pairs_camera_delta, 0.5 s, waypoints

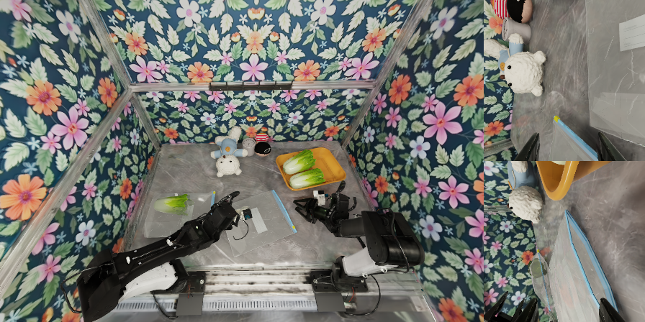R 252 204 891, -76 -16 63, 31 76 57, 48. L -58 193 810, 20 -23 95, 20 96 19, 48. Camera 890, -1 -64 -77

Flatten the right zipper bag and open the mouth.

R: position x=-28 y=+9 z=+24 rotation rx=-0.5 ry=-1.0 rz=-1.0 grip=-1 | L: position x=+0 y=+0 z=+0 grip=+1
